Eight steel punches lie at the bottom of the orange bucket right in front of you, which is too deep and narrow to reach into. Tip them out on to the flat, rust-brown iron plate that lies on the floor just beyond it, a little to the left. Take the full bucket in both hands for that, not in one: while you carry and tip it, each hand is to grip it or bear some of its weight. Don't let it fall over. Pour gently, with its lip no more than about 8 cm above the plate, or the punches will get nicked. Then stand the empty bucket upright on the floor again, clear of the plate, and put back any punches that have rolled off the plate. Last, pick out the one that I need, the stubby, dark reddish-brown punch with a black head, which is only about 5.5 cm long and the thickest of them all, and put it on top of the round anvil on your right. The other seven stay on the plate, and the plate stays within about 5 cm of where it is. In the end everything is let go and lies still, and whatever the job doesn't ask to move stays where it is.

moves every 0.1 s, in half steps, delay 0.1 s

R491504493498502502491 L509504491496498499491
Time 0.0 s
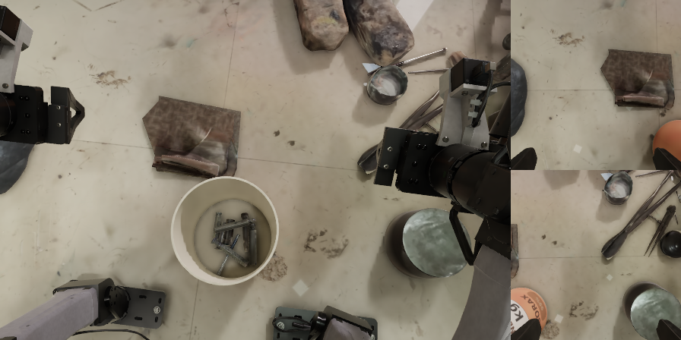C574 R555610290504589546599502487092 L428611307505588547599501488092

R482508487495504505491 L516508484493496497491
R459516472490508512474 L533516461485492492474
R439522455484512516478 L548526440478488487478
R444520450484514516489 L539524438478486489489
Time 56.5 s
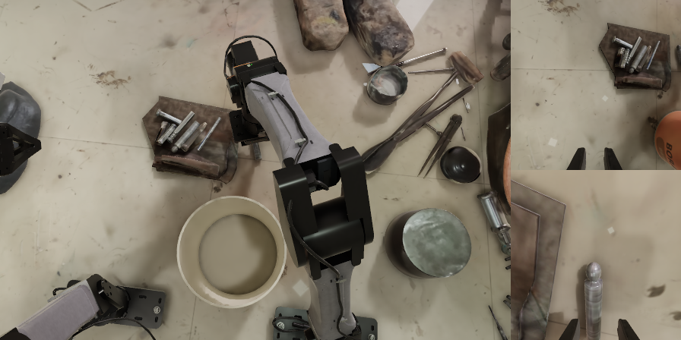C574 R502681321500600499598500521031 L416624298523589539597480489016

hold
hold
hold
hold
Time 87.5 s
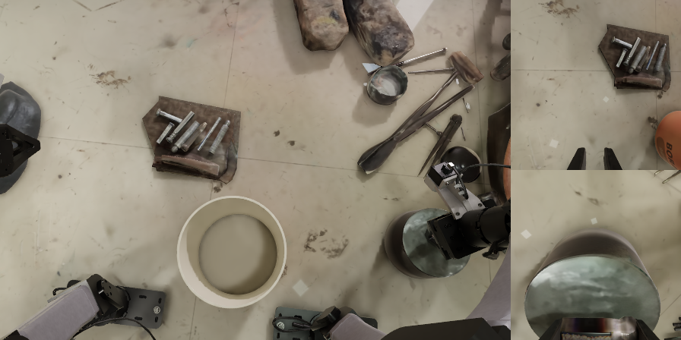C574 R587661268499600503593500536054 L416624298523589540597480488016

R499514478490498498500
R499508478490498498500
R501502480490498498500
R501500480490498499500
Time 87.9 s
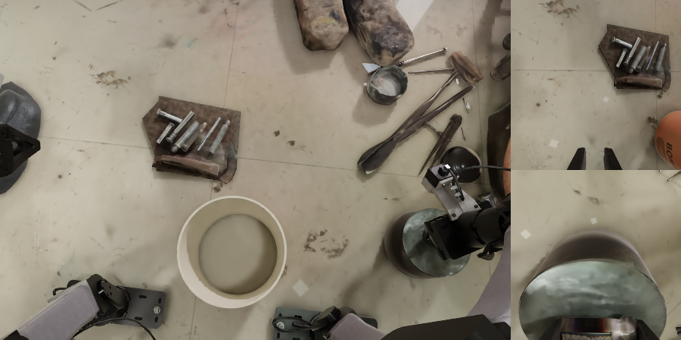C574 R587663268499600503593499536054 L416624298523589540597480488016

R499500480490498499500
R499500478490498499500
R497498480492498499500
R496498484492498501500
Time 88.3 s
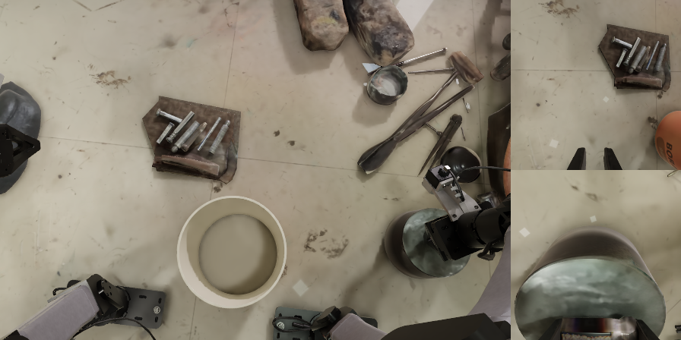C574 R588664267500600502593499536054 L416624298523589540597480488016

R492498487494498501500
R490498489
R491498493
R493496497
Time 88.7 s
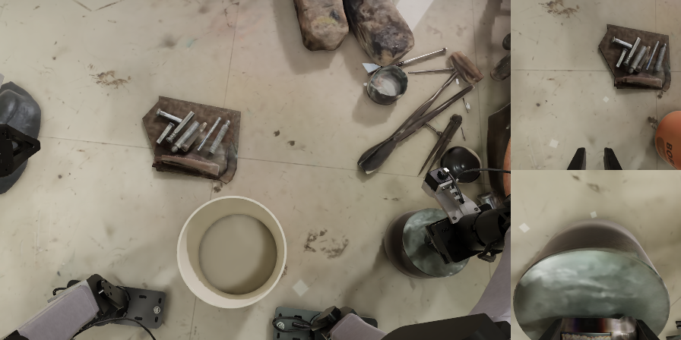C574 R588664266501600499593500537054 L416624298523589540597480488016

R496496499
R498496500
R498496502
R500496502
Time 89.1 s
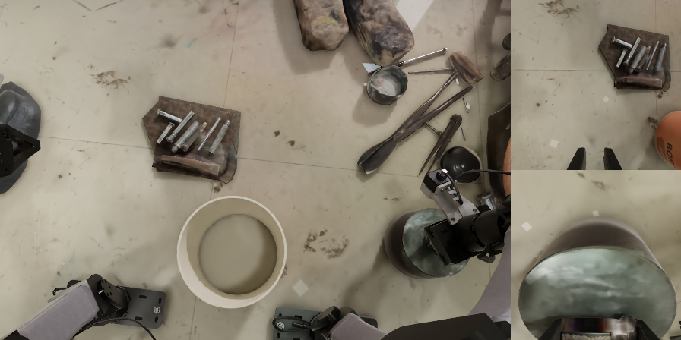C574 R587664265500600498593501537054 L416624298523589540597480488016

R500496502
R500496502
R500496502
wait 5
R500500502500500500514
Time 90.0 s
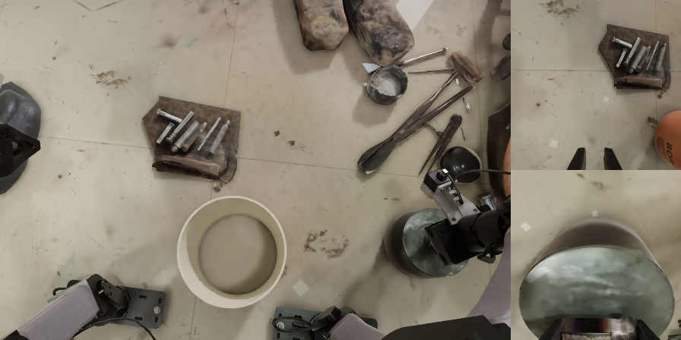C574 R587663265500600499593500537054 L416624298523589540597480488016

R500500502500500502514
R500500502500500502509
hold
hold
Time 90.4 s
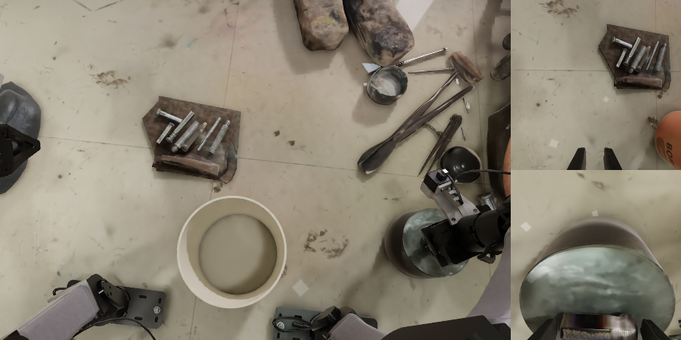C574 R587663265500600498593500537067 L416624298523589540597480488016

hold
R500492502
R500482502
R498458500
R498436502
R496414499
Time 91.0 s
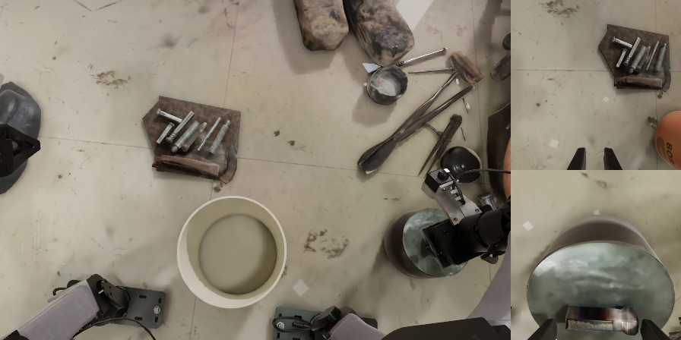C574 R587661265499600498593501537067 L416624298523589540597480488016

R491400493
R484402490
R480410487
R480436487
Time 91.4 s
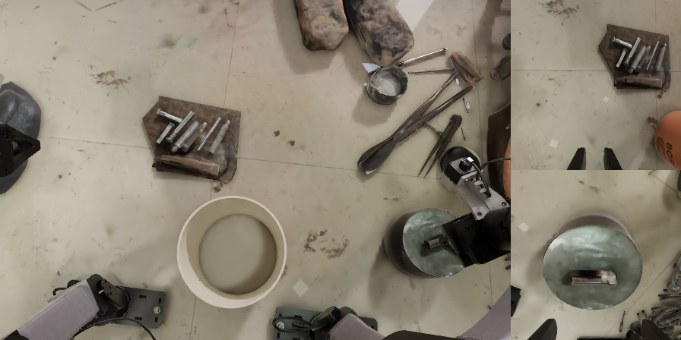C574 R588646265502600500593498537067 L416624298523589540597480488016

R482454487
R486476490
R491488493
R496494499
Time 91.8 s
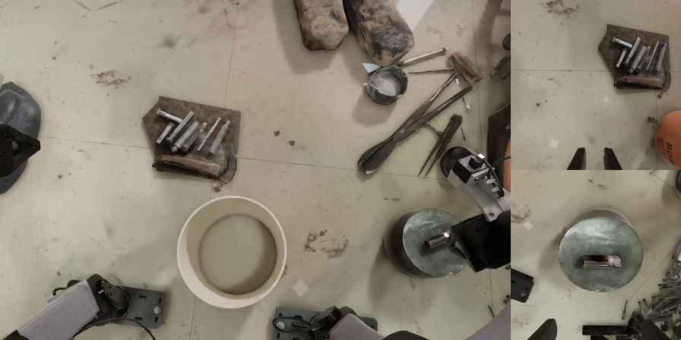C574 R586639264500600498593501537067 L416624298523589540597480488016

R498494502
R501494504
R501494504
R501496504
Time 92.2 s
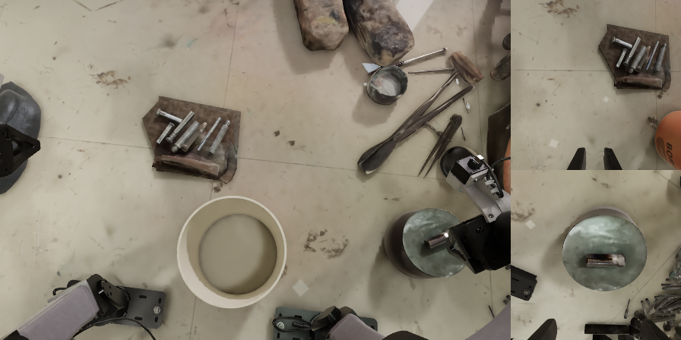C574 R585639263499600498593501537067 L416624298523589540597480488015

R501498504
hold
hold
hold
hold
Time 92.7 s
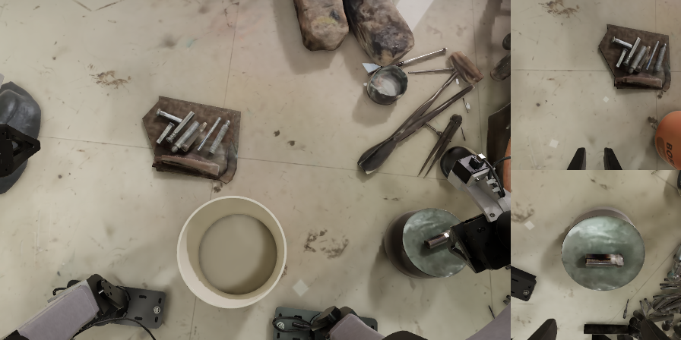C574 R586638264500600498593501537067 L416624298523589540597480488015

hold
hold
hold
hold
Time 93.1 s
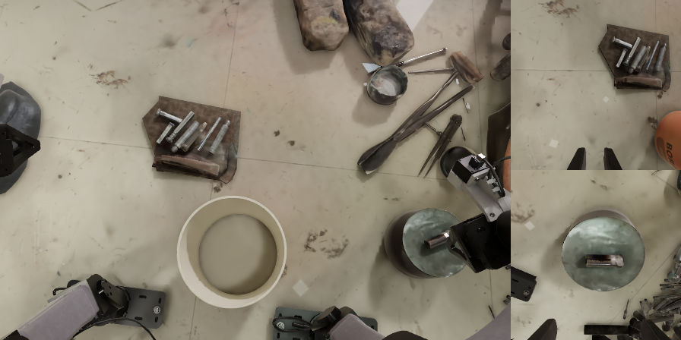C574 R585638264499600499593501537067 L416624298523589540597480488015

hold
hold
hold
hold
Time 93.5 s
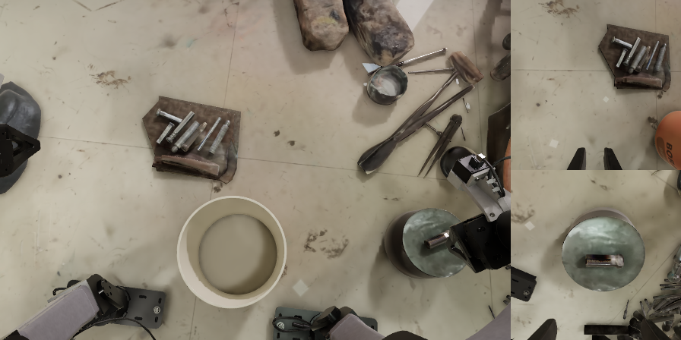C574 R585638264499600499593501537067 L416624298523589540597480488015

hold
hold
hold
hold
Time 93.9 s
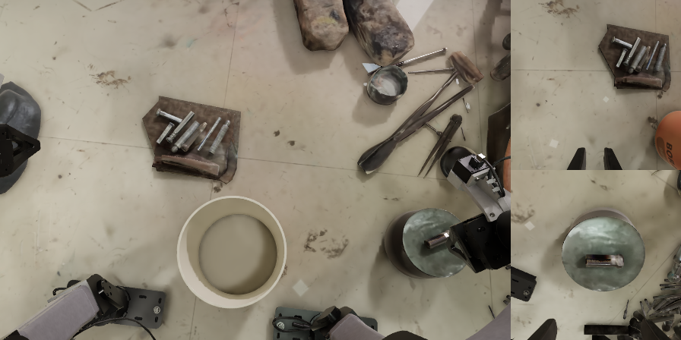C574 R585638264499600499593501537067 L416624298523589540597480488015

done
